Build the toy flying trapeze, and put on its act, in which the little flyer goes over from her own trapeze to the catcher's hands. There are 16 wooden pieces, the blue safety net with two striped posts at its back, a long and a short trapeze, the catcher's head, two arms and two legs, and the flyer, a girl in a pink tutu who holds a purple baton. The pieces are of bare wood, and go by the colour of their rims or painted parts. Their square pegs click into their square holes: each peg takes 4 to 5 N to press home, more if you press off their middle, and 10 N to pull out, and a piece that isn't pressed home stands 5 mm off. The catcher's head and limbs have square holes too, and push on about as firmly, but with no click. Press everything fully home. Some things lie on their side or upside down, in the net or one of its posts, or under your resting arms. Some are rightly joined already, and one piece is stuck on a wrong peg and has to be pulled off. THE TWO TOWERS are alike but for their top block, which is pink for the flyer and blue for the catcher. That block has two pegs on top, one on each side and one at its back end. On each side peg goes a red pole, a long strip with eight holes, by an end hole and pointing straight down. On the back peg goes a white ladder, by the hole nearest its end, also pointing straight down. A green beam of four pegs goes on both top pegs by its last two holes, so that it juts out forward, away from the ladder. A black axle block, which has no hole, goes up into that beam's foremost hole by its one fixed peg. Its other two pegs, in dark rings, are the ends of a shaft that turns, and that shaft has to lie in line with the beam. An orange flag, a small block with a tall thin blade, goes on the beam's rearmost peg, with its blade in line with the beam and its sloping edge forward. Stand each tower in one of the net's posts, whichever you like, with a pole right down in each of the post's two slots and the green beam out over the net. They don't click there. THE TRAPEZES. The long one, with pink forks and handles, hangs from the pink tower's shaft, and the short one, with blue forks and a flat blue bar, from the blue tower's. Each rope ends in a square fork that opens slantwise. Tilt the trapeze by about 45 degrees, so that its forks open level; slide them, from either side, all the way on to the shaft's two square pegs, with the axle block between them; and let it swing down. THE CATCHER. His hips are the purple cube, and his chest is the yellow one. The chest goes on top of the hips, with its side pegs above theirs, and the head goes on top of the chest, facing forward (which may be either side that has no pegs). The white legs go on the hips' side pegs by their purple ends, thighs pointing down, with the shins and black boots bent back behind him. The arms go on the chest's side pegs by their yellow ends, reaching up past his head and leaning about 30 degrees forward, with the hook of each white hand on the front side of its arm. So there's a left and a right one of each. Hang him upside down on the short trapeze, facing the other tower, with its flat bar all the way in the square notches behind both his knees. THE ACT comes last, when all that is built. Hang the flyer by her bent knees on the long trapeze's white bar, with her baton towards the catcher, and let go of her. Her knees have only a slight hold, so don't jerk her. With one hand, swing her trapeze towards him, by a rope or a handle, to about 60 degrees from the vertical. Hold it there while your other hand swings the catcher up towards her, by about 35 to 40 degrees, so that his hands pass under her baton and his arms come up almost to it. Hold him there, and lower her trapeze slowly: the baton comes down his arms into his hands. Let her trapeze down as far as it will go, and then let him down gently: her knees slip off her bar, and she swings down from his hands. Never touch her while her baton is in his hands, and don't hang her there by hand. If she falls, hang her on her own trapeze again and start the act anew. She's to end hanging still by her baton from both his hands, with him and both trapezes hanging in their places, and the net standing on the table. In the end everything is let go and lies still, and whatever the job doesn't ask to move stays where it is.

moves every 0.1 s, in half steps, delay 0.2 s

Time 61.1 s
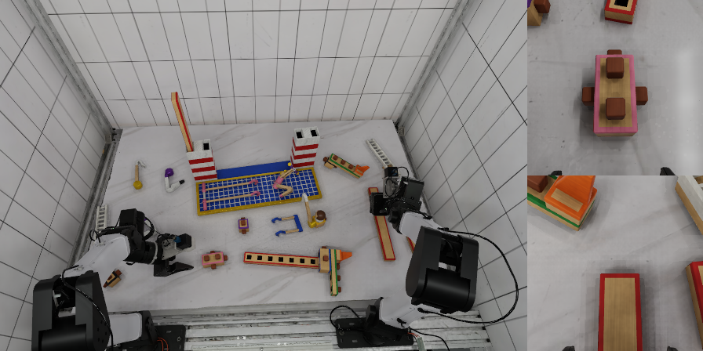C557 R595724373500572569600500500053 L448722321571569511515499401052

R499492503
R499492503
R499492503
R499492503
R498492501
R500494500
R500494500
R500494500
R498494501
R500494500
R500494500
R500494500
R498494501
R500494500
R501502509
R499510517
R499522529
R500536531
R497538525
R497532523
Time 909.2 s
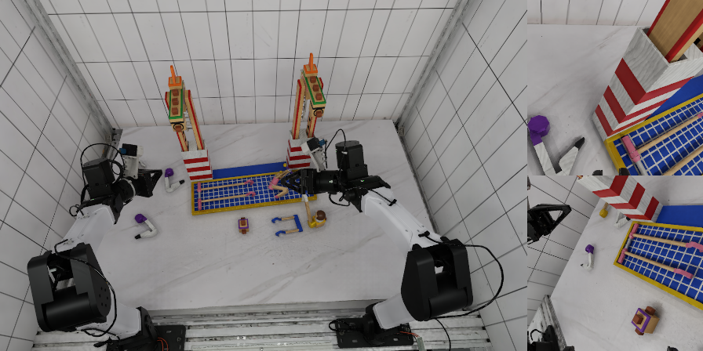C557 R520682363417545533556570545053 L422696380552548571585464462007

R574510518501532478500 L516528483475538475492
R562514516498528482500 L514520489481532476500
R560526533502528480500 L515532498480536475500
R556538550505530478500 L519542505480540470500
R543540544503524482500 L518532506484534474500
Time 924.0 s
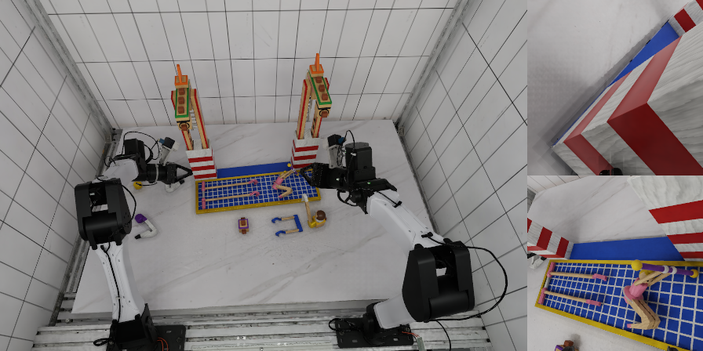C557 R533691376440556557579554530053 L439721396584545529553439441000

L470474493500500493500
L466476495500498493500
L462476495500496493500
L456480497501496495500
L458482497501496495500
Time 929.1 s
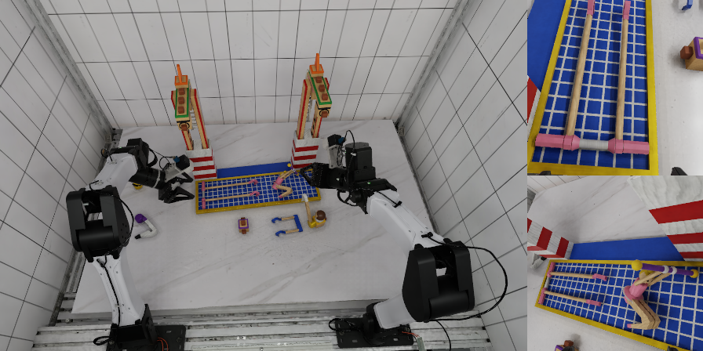C557 R533691376440556557579554530053 L445713376575565509517494402064

L512532516508508509500
L513532513505506509500
L509534511501504509500
L509538506498502508500
L509540506498502508500
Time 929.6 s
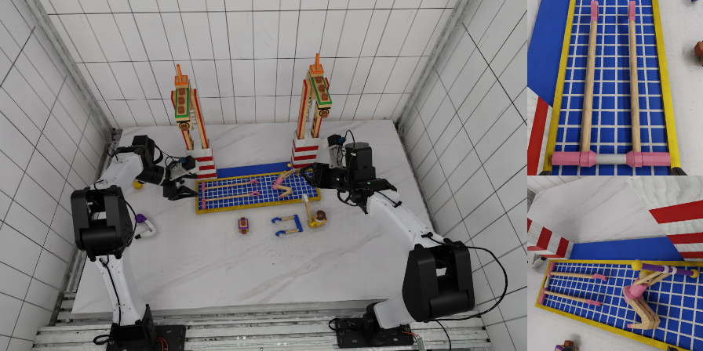C557 R533691376440556557579554530053 L447714378574566511513502401064

L510542505495500508500
L508542502494500506500
L504540500493498507500
L501538497490498506500
L499536494490498506500
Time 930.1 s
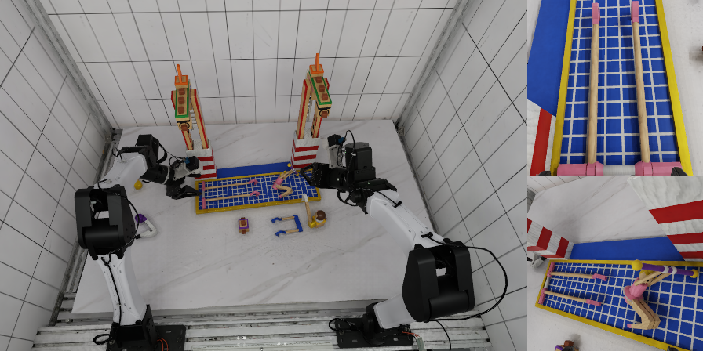C557 R533691376440556557579554530053 L449715380574566512512505401064

L500536493490498506500
L500536493490498506500
L500536493490498506500
L500536493487498506500
L499536491487498506500
L500534493489498505500
L499532494490498506500
L499532494490498506500
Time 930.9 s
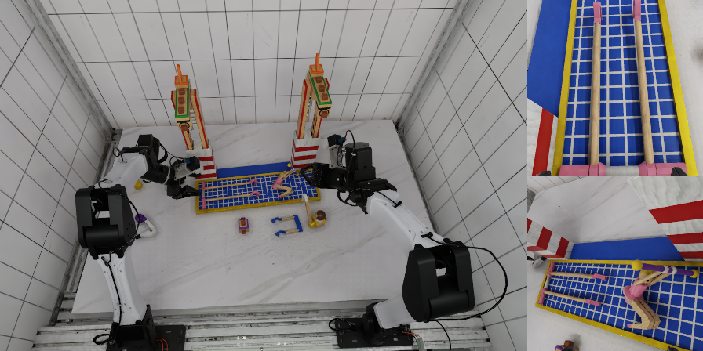C557 R533691376440556557579554530053 L449716380574566512512505401064

L499532494490498506500
L500532496490498506500
L500532496490498506500
L500528496491498505500
L500522496493498504500
L500520496493498504500
L500520496492498502500
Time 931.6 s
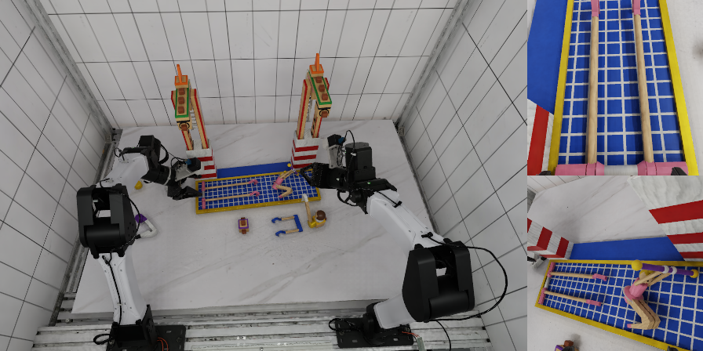C557 R533691376440556557579554530053 L449717380573567511511504401064

L500520496492498502500
L500520496492498502500
L500520496492498502500
L500520496492498502500
L500520496492498502500
L500518496492498502500
L500516496495498503500
L501510497
L501508497
L501508497
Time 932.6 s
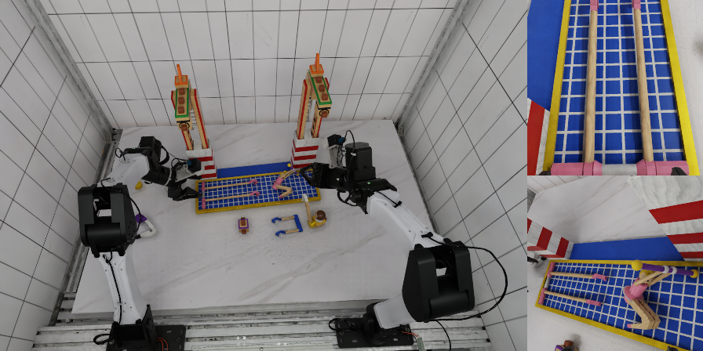C557 R533691376440556557579554530053 L449719380572568510512502401064

L500506496
L500506496
L501506495
L500506496
L500506496
L500508496
L500506496
L500506496
L507512496
L513516499
L519520500
L521524499
L516526500
L513528499
L508524498
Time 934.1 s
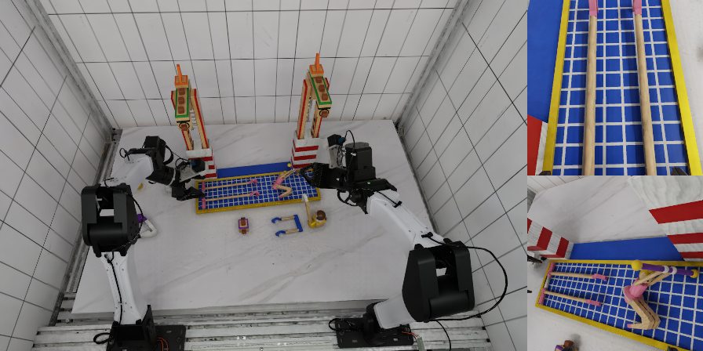C557 R533691376440556557579554530053 L453720380572568510511503401064

L508522498497496499500
L511522498
L508518498
L506512499
L503510498
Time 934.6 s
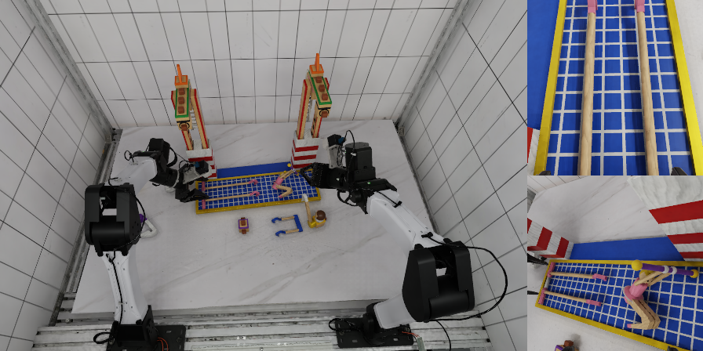C557 R533691376440556557579554530053 L454722381573568511512502401064

L501510497
L501510495
L501510495
L501510495
L501510495
L501510495
L501510495
L500510496
L501508497
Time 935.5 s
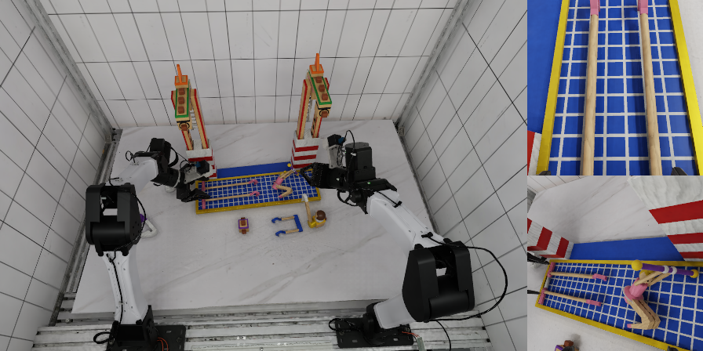C557 R533691376440556557579554530053 L454723381573568511513502401064

L501504497
L499504498
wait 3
L501504497
L502506496
L502506496
hold
L499498503
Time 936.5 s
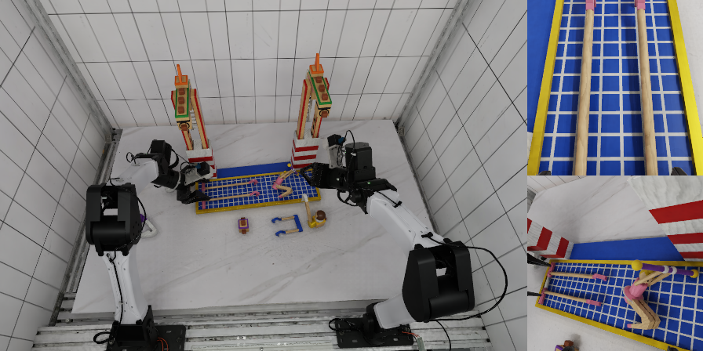C557 R533691376440556557579554530053 L455724380573568510513501401064

L498494504
L498494504
L498494504
L498494504
L498494504
L499494505
L499494505
L499494505
L498494504
L498494504
L499494505
L499494505
L499494505
L499494505
L498492508
L497490511504500502500
L498490508
L499494505
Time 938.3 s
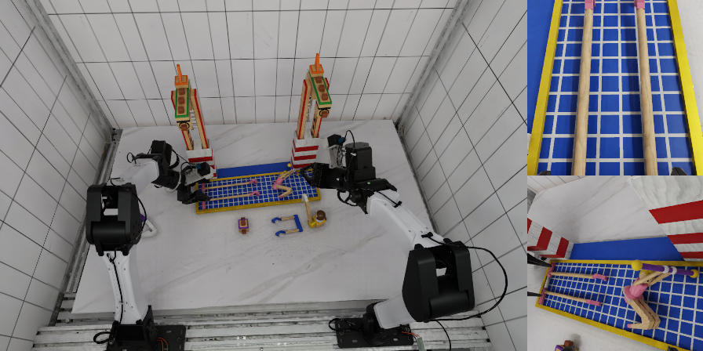C557 R533691376440556557579554530053 L455724381572568511513502401064

L498498501
L499498498500500500500
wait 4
L502502499
L506504499
L510508501
L513512499
L516516500
L516520500
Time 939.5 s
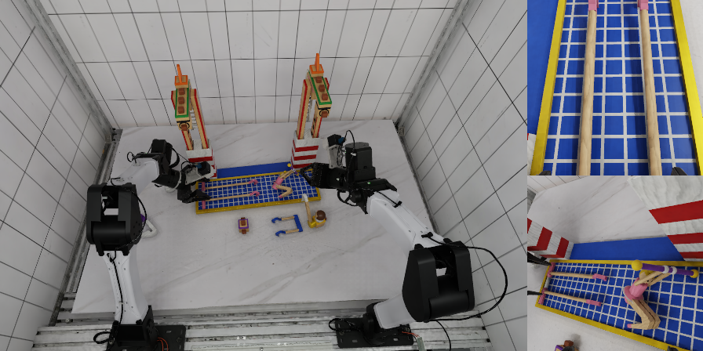C557 R533691376440556557579554530053 L456724381572568511513502401064

L512518500
L511518503
L511518503
L508516502
L510518501
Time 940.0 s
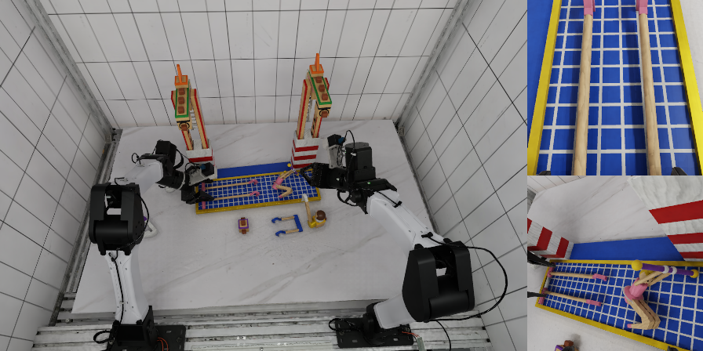C557 R533691376440556557579554530053 L458726381572568511513502401064

L508518502
L505516501
L504514500
L502510499
L502510499
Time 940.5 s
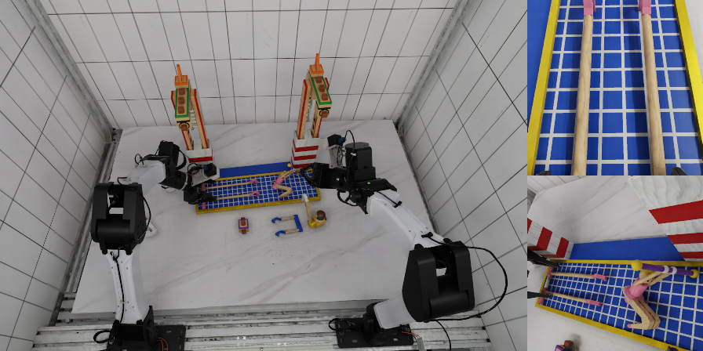C557 R533691376440556557579554530053 L459727381572568511513502401064

L502510499
L502510499
L502510499
L502510499
L502510499
L502510499
L502508499
L502506499
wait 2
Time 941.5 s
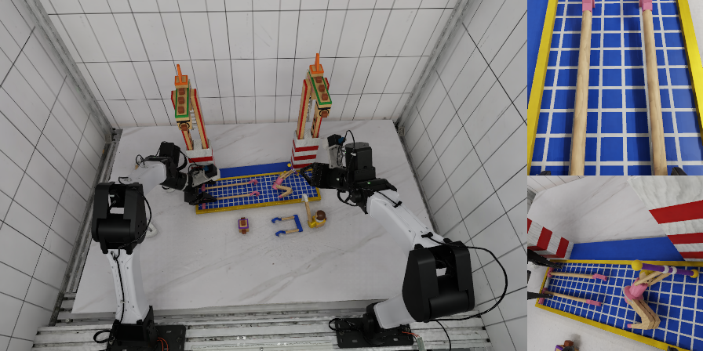C557 R533691376440556557579554530053 L459728381572568511513501401064

hold
L500500500500500500460
L500500500500500500460
L500498500500500500460
L498498501500500500460
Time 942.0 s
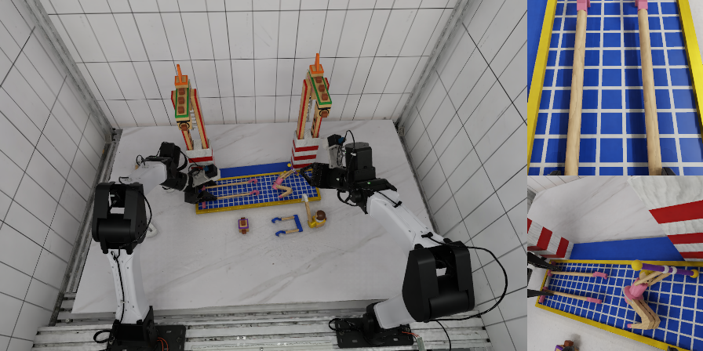C557 R533691376440556557579554530053 L459728381572568511513502401053

L500498500500500500460
L500484500
L497468499
L499450498
L498430501
L497416488
L495406473509500499490
